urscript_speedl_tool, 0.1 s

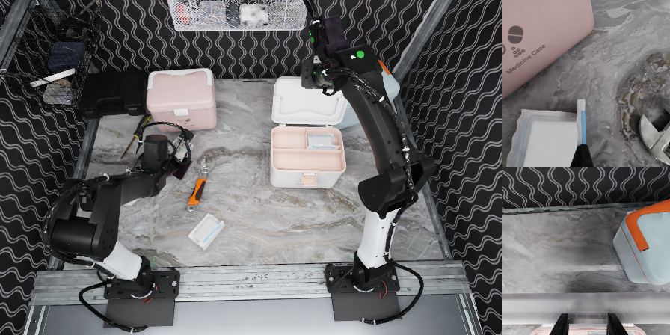R 180 600 585, 1 77 64, 100 1 -3, 31. L -210 848 483, 25 67 70, 83 23 -51, 1. Camera 897, 1 89 46, 100 -1 0

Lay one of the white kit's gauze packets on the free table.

speedl(in_tool([0.000, 0.000, 0.000, 0.00, 0.00, 0.00]), a=5) # right
rq_move(183) # right
speedl(in_tool([-0.004, 0.000, 0.001, 0.00, 0.00, 0.00]), a=5) # left
rq_move(152) # left
